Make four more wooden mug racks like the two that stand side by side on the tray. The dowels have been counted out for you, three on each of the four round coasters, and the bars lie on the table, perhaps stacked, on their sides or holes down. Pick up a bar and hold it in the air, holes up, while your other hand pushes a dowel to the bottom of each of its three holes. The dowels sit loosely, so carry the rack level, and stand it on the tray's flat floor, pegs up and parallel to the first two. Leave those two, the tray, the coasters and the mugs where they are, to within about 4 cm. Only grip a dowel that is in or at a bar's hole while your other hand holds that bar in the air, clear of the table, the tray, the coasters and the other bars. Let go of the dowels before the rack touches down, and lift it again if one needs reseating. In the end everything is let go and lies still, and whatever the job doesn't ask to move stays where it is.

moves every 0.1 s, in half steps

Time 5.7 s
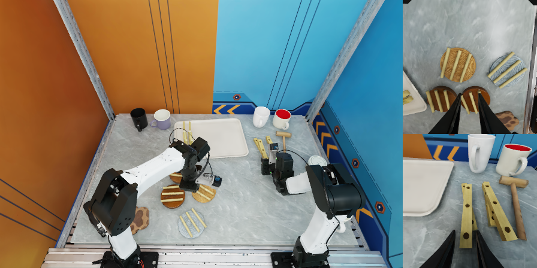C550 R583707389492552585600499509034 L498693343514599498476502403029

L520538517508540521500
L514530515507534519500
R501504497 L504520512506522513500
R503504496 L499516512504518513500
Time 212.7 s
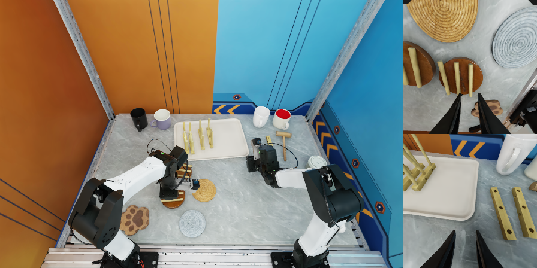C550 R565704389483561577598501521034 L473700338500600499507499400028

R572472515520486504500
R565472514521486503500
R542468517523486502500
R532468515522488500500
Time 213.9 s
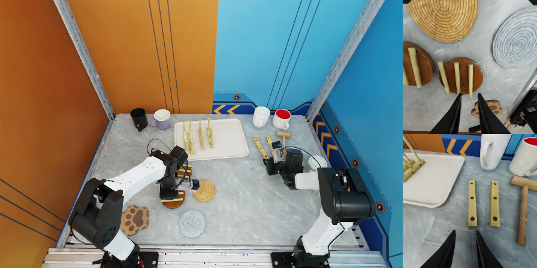C550 R584706387476558578596503527034 L473700338500600499507499400028

R521486514516498496500
R516486514514498497500
R511484517514498497500
R505484515514498497500
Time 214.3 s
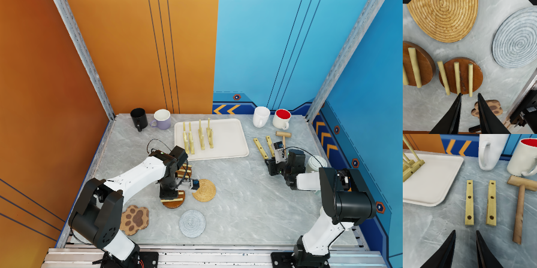C550 R585706387476558578596503528034 L473700338500600499507499400028

R506484517514500497500
R506484517514500497500
R506486517514500497500
R507488514513500498500
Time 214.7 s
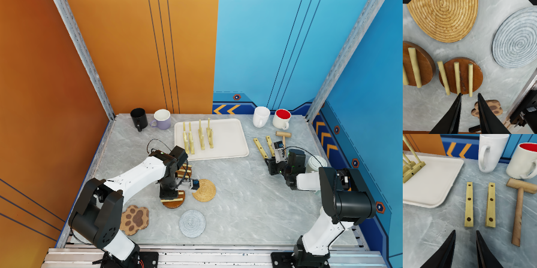C550 R585705388476556579596502528034 L473700338500600499507499400028

R505490511510500497500
R502490508506500499500
R501492506
R500496504
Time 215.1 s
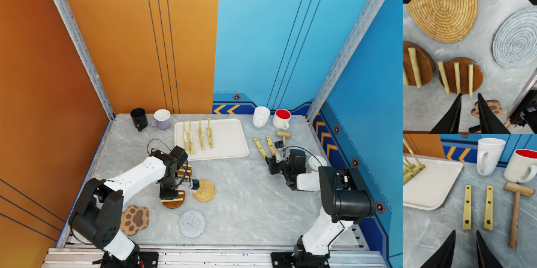C550 R586704389476554581596500528034 L473700338500600499507499400028

hold
hold
hold
R493510513502500499500 L499520498
R489518523 L498538496501498502500
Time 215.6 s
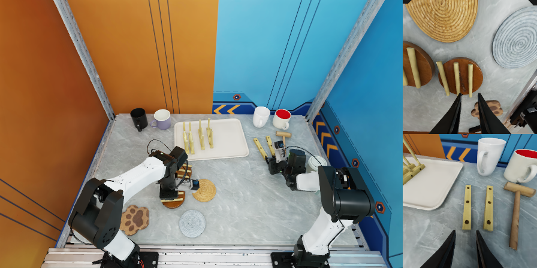C550 R586705389476554581596501528034 L473701338500600499507499400028

R488518526 L498542496
R489506528506500499500 L502538504
R489494528510500497500 L504532509
R493496526508500498500 L505530511
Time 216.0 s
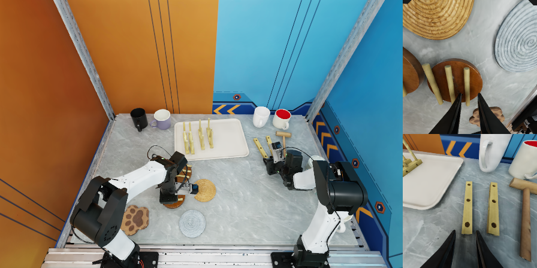C550 R585709392475554580596501529034 L472707336500600498507498400028

R494498523506500499500 L504528507
R495496521 L504524507
R494498519 L504516507
R493502517 L504508507
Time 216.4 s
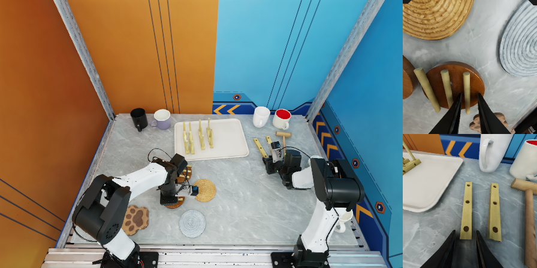C550 R585711393475553581596500529034 L472710337500600499507499400028

R493506517 L504504507
R492504515 L502504504
R495500512 L502504504
R495500507 L501504502
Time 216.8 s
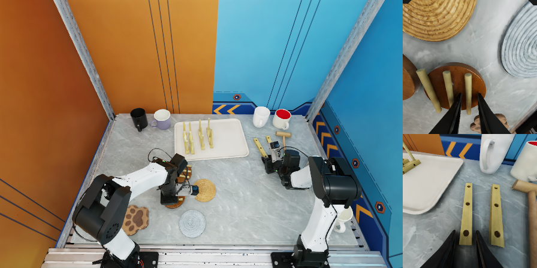C550 R584711395475552582595500530034 L472710337500600499508499400028

R496500504
R496500504
R496500504
R496500504
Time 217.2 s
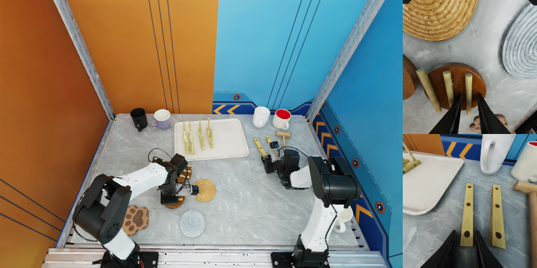C550 R584711395475552582595499530034 L472710337500600499508499400028

R497500504
hold
hold
hold
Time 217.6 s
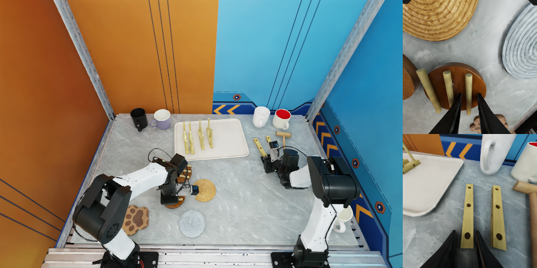C550 R584711395475552582596499529034 L472710337500600499508499400028

hold
hold
R500500500500500500467 L499500503501500502472
R500500500500500500467 L499502503501500502472
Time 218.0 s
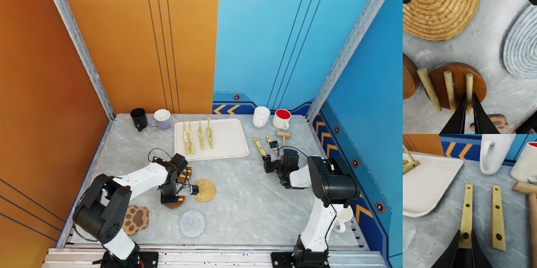C550 R584711396475552582596499529018 L472710338500600500509500400010

R500502500500500500484 L500502500501500502488
R499502498500500500484 L499502498500500500494
R500502500500500500484 L501502497500500500494
L501502497500500500494
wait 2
R497478495 L513472509499496485494
R496456491 L527444518497492468494
R484438472 L552426537497490454494
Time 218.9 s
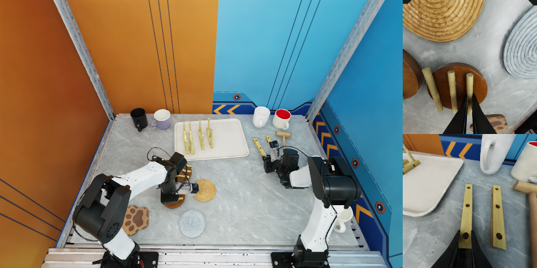C550 R583710395475553581596500529017 L473708339504600499512499401008

R472424458 L572414554497490445494
R462430438502502499490 L585422554497494445494
R460452424 L583438546494494447494
R465472426496506500490 L573454535490496453494
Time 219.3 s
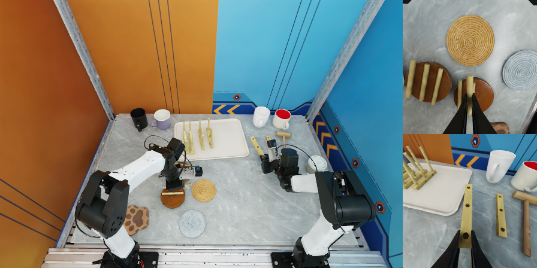C550 R576699387474551582595499531017 L483700349526596500516496401008

R470478426496508502490 L571454538493494454494
R470476426498510501490 L575446547497492454494
R468472422501510502490 L577442551499492453494
R466470423503510501490 L577440555501492453494
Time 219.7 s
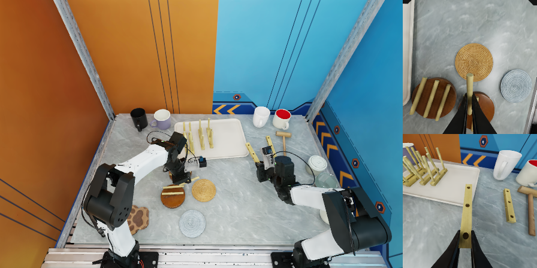C550 R568696375474552582595499531017 L492697354542591498518489402008

R469474424503512501490 L575440556500492451494
R471478425500512500490 L575440556500492451494
R490488449498514501490 L580436561500492451494
R511496472497514499490 L583430563501492448494
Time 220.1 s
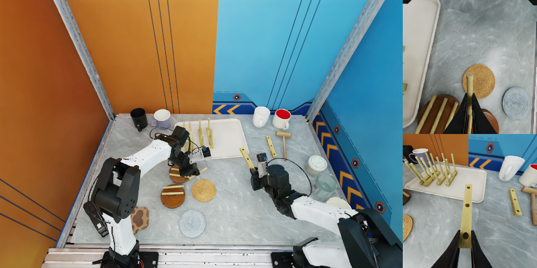C550 R560692365474550582595499530017 L502693362557582499521484404008

R521506489497512499490 L575432561503492452494
R521506492499510498490 L576430558502492450494
R517500494502506499490 L580428561503494447494
R515498495 L574428559504494451494
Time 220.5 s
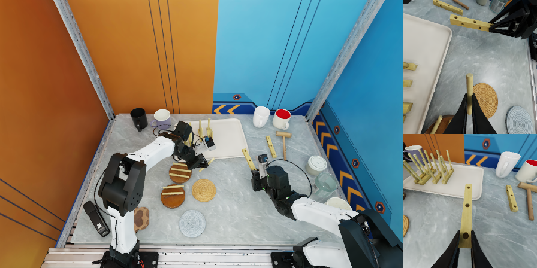C550 R562693364477552582596499527017 L511690371571570502524478405008

R510496497 L577424560504496451494
R504492500 L580418561505496448494
R503496501 L577418560506496450494
L579418559506496450494
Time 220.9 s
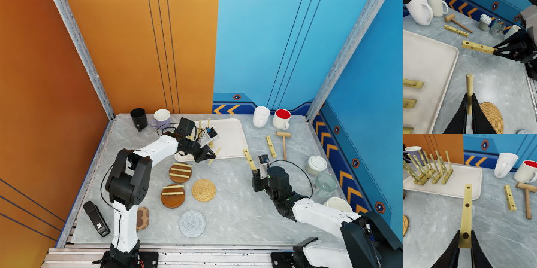C550 R562693364478551583596499526017 L520686379582557506526472408008

L582416557507496447494
L576416554509498451494
R501496502 L580416552509498446494
R499496503 L583414554511496441494
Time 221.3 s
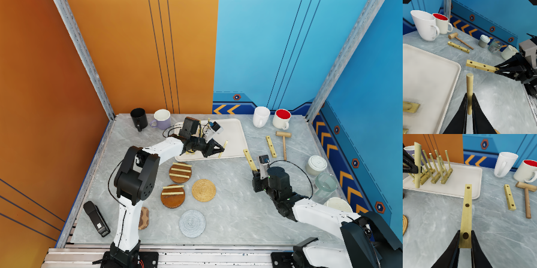C550 R563693364478552583597499526017 L529683387591541510526465410008

R499496503 L584422547511494436494
R498496501 L581428536512494436494
R498496501 L556430519514498448494
R498496501 L545438509514498453494
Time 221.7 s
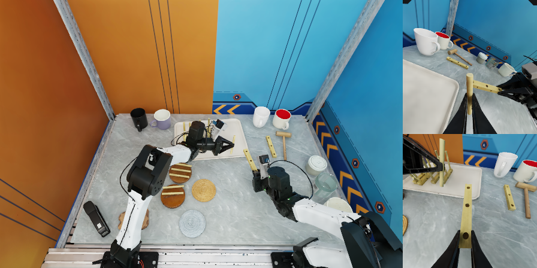C550 R563693364478551583597499526017 L540682392597520514522458412008

L538442505514496457494
L531448504515496463494
L531460500513498471494
L525460501513498478494
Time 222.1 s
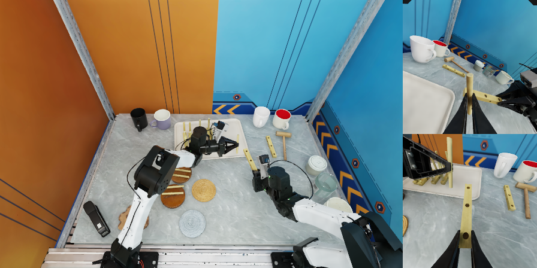C550 R563692364478551583597499526017 L545682392598507516517455412008

L523458502514498479494
L519456502515498481494
L520456504515498486494
L520454504516500487494
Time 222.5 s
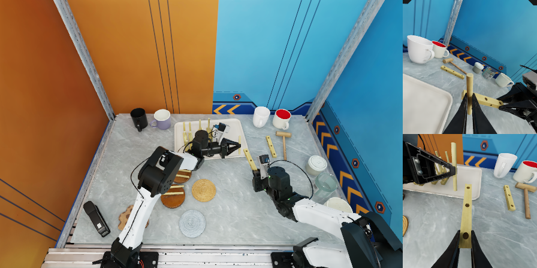C550 R563692364478551583597499526017 L548683392598503517517454413008

L522454504517500489494
L520456504515500490494
L515460504515500490494
L511460504514500493494
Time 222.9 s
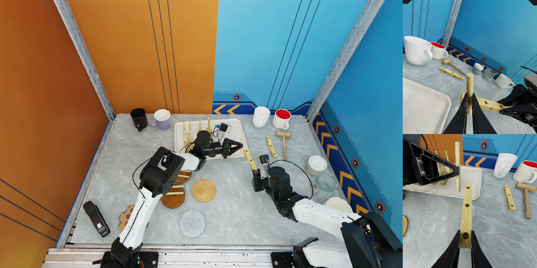C550 R563692364478551583597499526017 L550683392598502517516454413008

L507458505516500492494
L507456505516500492494
L506456504516500492494
L506456504516500492494
